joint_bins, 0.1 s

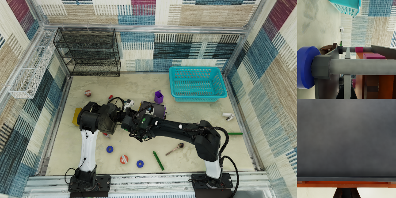R joints 65 111 90 -62 34 78, 252 12 121, 54 -14 -83, -25 -97 0, 11. L joints -15 130 46 82 72 -87, 346 47 76, 6 -100 -2, 2 -2 100, 6. Camera -168 33 982, 57 -3 -82, -2 -100 1

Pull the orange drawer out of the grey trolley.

129 128 129 126 128 130 0 128 128 128 128 128 128 0
